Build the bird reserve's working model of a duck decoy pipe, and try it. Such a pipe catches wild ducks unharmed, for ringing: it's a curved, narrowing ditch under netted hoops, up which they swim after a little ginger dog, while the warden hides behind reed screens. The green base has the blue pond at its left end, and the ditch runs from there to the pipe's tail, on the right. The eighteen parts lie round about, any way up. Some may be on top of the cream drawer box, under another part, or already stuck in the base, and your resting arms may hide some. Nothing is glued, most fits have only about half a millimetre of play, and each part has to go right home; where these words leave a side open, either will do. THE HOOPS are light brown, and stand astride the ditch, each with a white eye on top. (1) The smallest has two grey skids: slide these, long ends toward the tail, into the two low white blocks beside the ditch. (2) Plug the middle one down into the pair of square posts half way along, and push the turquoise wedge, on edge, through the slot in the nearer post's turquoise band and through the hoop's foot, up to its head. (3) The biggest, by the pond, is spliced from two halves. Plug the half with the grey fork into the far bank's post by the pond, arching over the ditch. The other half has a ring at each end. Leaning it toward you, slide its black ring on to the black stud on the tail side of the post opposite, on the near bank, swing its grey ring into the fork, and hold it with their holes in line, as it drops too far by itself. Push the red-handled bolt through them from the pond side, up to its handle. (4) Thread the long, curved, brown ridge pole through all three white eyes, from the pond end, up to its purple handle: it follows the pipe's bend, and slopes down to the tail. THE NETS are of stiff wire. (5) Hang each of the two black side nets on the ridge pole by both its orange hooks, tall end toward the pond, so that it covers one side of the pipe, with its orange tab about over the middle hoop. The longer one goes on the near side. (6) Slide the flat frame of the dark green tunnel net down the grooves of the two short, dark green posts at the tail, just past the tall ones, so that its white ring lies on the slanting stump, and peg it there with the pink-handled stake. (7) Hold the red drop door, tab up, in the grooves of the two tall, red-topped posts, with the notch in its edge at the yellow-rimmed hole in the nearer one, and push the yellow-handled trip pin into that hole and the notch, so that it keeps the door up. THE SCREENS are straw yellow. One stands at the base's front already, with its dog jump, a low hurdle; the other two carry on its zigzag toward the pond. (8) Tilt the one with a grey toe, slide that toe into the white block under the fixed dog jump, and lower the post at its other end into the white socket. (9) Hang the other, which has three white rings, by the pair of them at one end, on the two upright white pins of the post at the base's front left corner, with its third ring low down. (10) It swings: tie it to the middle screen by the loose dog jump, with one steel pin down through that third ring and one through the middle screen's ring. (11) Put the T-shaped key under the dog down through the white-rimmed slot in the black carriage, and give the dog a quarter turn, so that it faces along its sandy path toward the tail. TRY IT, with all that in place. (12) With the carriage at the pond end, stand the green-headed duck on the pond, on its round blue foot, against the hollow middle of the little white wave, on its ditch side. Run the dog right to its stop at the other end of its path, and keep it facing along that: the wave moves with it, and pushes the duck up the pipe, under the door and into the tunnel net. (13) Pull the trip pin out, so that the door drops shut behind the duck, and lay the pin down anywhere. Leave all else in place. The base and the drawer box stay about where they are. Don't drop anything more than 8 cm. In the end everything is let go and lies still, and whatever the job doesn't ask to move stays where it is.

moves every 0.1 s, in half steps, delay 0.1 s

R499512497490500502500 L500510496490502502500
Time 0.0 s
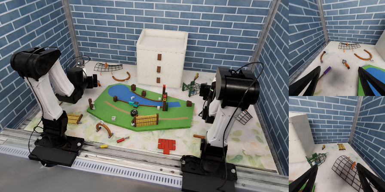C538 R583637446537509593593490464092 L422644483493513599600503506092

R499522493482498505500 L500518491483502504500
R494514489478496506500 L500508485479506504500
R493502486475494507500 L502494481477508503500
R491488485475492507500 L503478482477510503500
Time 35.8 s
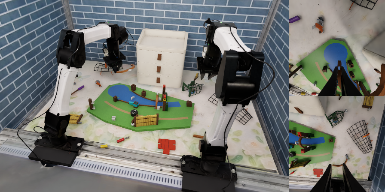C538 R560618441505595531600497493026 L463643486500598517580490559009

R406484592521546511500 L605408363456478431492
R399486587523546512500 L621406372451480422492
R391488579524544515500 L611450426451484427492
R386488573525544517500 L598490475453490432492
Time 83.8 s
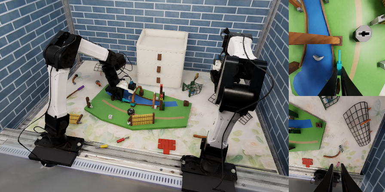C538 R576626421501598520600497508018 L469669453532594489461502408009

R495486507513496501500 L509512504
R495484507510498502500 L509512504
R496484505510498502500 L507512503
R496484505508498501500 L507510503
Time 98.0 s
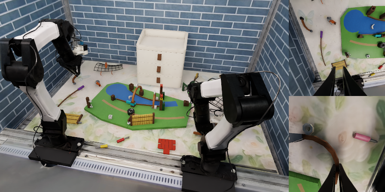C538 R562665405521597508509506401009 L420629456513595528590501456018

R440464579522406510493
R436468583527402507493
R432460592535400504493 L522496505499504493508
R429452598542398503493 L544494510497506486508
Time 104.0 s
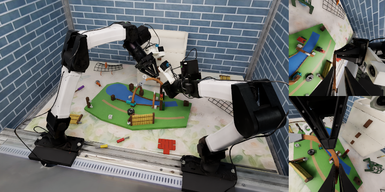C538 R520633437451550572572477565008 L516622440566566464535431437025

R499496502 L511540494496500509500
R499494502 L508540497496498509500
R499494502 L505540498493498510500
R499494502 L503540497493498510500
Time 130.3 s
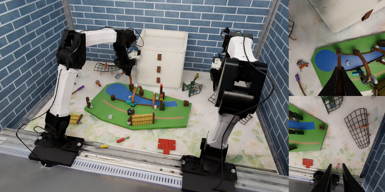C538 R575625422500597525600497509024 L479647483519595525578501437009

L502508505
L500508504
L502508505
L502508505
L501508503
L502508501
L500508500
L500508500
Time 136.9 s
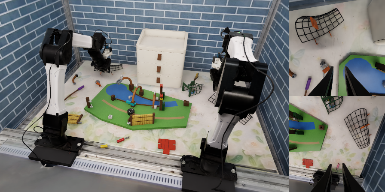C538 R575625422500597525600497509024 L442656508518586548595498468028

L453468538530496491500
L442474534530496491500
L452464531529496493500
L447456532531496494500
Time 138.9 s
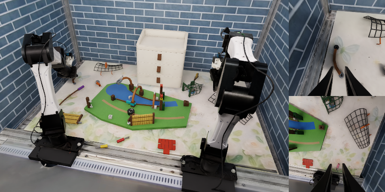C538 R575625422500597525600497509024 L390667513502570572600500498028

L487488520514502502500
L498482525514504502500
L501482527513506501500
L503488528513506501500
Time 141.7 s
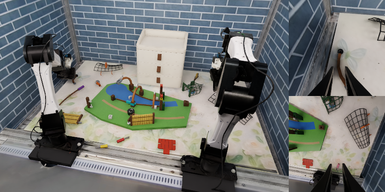C538 R575625422500597525600497509024 L388669518502566575600500497028

L499510508
L497516516497496501500
L498522521
L498536519495496502500
L502554512491496500500
L503560503488496502500
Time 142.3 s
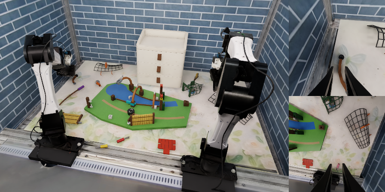C538 R575625422500597525600497509024 L387667522501564577600501497028

L500554504489496500500
L499546508491496500500
L499544513493496501500
L501550507491496500500
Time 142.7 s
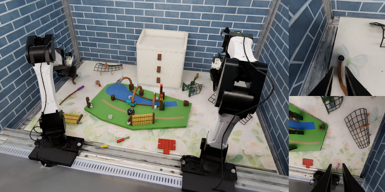C538 R575625422500597525600497509024 L387669524501564577600502497028

L502550501489496500500
L502546496489496500500
L500542496491496500500
L500542496492496499500
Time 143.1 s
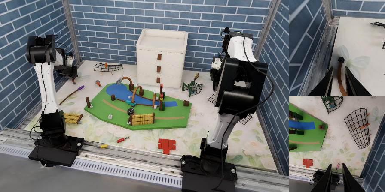C538 R575625422500597525600497509024 L387670525501565576600502498028

L501542494492496499500
L501536494492498499500
L501522498
L500506500
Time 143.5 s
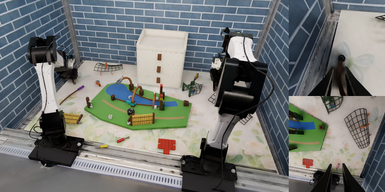C538 R575625422500597525600497509024 L388675524500568574600501499028

hold
hold
L500500500500500500471
L500500500500500500471
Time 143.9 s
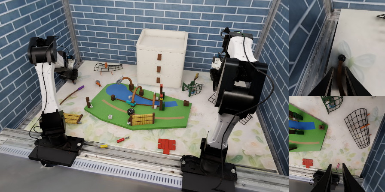C538 R575625422500597525600497509024 L388675524500568574600501499011

L500498500500500500489
L500500500500500500492
L500500500500500500492
L500500500500500500492
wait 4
R481500518502502510500 L502490496498500499492
R463500536505506519500 L502480490494500499492
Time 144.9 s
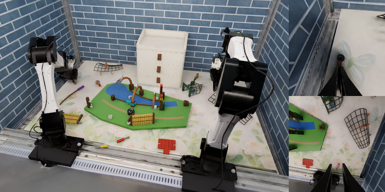C538 R574625422500597525600498509024 L388675524500568574600501499008

R435504564505508535500 L504458491494500499492
R411506590504510545500 L504434495
R391504605501510553500 L510414498497500497492
R378502606500512556500 L513400501
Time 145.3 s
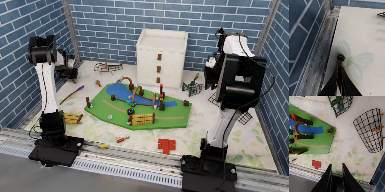C538 R563627431483596524599516507024 L388673523501571570600500499008

R368500598494512559500 L522396499501498494492
R363502591488512558500 L532404492495498491492
R357502580482510557500 L551402483490498487492
R352506571478510556500 L566396478486498483492
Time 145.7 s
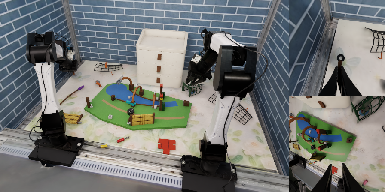C538 R544629444459590518591541502024 L392659526503571570600497499008

R347508556472508555500 L584384471485500478492
R346508549468508554500 L598376466487500475492
R345510540464506552500 L608382453486500472492
R344512528459506550500 L615390445483502469492
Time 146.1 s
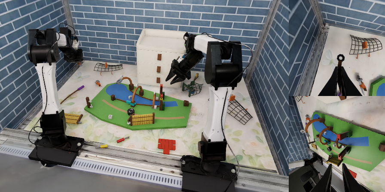C538 R521633451439579506579561491024 L406642525510573567599488499008

R343514515453502547500 L620402434480502465492
R343516506450500544500 L621408428479502463492
R353520497450498539500 L621416417477504462492
R363522489453496534500 L621416411476504459492
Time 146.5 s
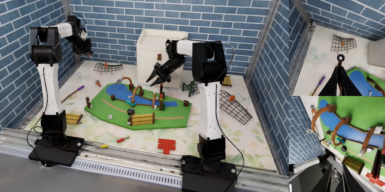C538 R498637452425565488566571476024 L426630519522576561596473498008

R396520490461496525500 L620420404474504458492
R423514493472496519500 L619422397471504457492
R456506501484500513500 L615430386464504456492
R476500505490500509500 L609436379460502457492
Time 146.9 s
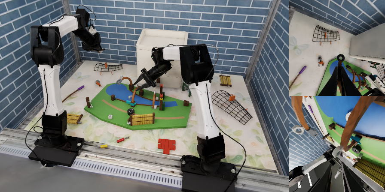C538 R485641450420556476561572466024 L445620507538577551590456499008

R488500508495500507500 L600450365451500457492
R489502506 L593460355441498459492
R491506505 L574482345430492465492
R491506505 L557502339419488469492
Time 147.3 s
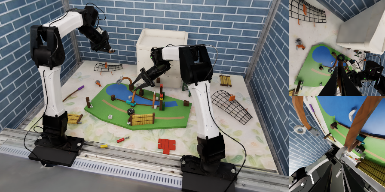C538 R484640451419554476559573465024 L461616490552579532581442512008

R492506503 L530530345413480480492
R496504500 L511556350405476487492
L500580369407472494492
L497592385408470497492
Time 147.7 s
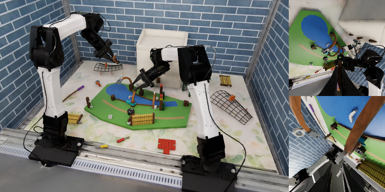C538 R484641451419553476558573464024 L465625471556583504574448543008

L506592407420474498492
L515590426431476498492
L524598440437482499492
L527606448444484500492
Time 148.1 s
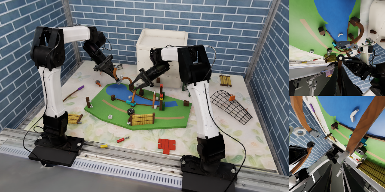C538 R483640451419553475558573465024 L465638461555582485569466564008

L521598457452486499492
L517588461459488500492
L505568469468492499492
L497560477472494499492
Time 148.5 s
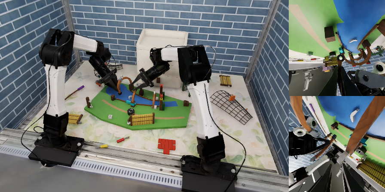C538 R483641451419553475558573465024 L468657457554579471565482574008

L484546482477496499492
L473536486479496498492
L469524491481496498492
L467516495484496497492
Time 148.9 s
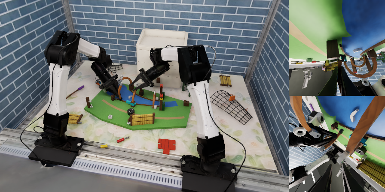C538 R483641451419553475558573465024 L466664458554578468564486575008

L479506489486498498492
L487496484488498497492
L490498483489500500492
L490498483489500500492
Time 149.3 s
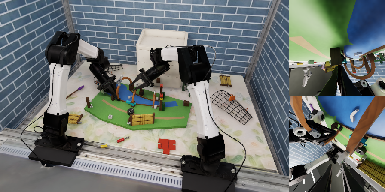C538 R483641451419553475558573465024 L465665459555577468564486576008

L490498483489498500492
L488498482489498500492
L490498483489498500492
L493498482489500500492
L497498481489500500492
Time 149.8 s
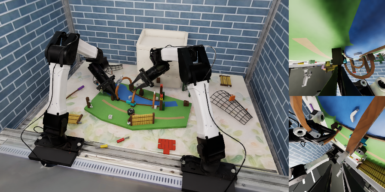C538 R483641451419553475558573465024 L464665458555577467563487576008

L500500485492500499492
L501500492
L502500494
hold
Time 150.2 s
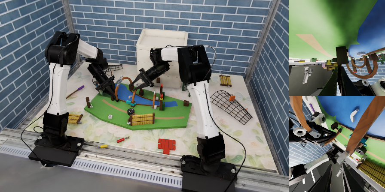C538 R483641451419553475558573465024 L464665457555575464563490577008

hold
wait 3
L497500503499500497492
L496500505
L492502508498500495492
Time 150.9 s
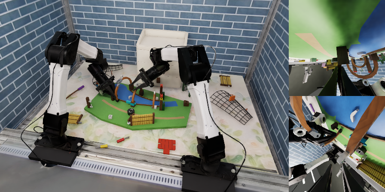C538 R483641451419553475558573465024 L464665456556574463563490577008

L489500510496498494492
L490498513
L494494515
L494496515504500500492
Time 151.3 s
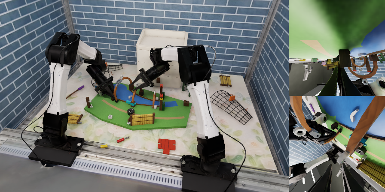C538 R483641451419553475558573465024 L462665457558572462562491578008

L493498517506502501492
L493500517508500501492
L494500515506500502492
L496500514506500502492
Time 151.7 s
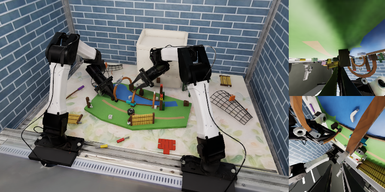C538 R483641451419553475558573465024 L462665457559572462562490578008

L496500514506500502492
L496500514506502502492
L496500514506502502492
L497500512506502502492
L495500507
L497500503
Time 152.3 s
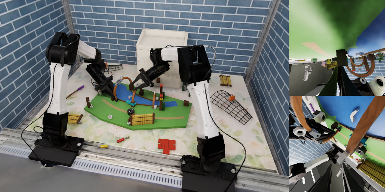C538 R483641451419553475558573465024 L462665458558572463562489577008

L497500503
L497500503
L497500503
L497502503
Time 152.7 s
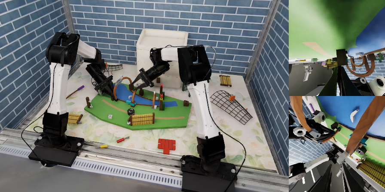C538 R483641451419553475558573465024 L462665458558573463563489577008

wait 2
L493502506
L488500508
L487500510
L487504510
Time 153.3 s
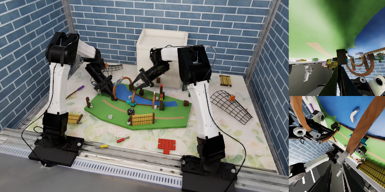C538 R483641451419553475558573465024 L460665460557574464563489577008

L492504508
L495504507
L497504503
L498504504
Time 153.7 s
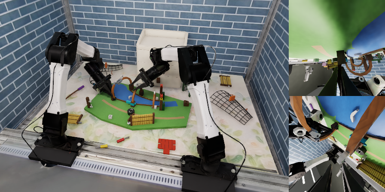C538 R483641451419553475558573465024 L459665460557573463563489577008

L498504504
L498504504
L498504504
L498504504
L498504504
L498504504
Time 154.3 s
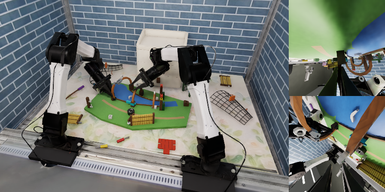C538 R483641451419553475558573465024 L459665460558573463563489577008

L498504504
L499504502
L499504502
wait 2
L502502501498500504492
L504500500495500507492
L504498500492500508492
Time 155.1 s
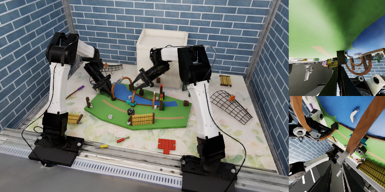C538 R483641451419553475558573465024 L459665460558572462563490577008

L504498500491500511492
L504498500493500510492
L504498500493500510492
L504498500494500508492
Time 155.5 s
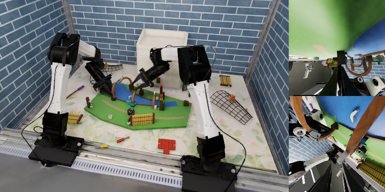C538 R483641451419553475558573465024 L459665461556573459563495578008

L504498500494500508492
L502498501495500507492
L502498501496500505492
L500498500
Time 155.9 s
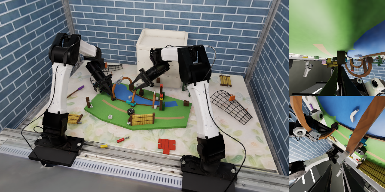C538 R483641451419553475558573465024 L459665461554572457563499578008

L500498500497500503492
L502500501
L502500501
L501498503497500501492
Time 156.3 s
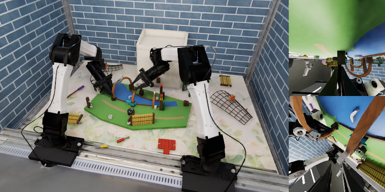C538 R483641451419553475558573465024 L459665461554572457562500578008

L501498503496500500492
hold
hold
L500500500498500499492
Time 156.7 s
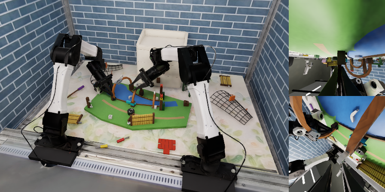C538 R483641451419553475558573465024 L459665461554571455562502578008

L499500502
L499500502496500498492
L501500503
L502500501496502498492
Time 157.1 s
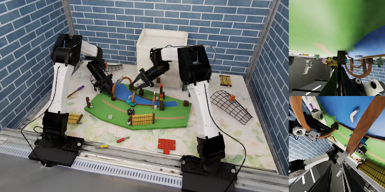C538 R483641451419553475558573465024 L459665461553571454562504578008

L503500499497502501492
L504500500497502503492
L504500500498500506492
L504498500497500507492
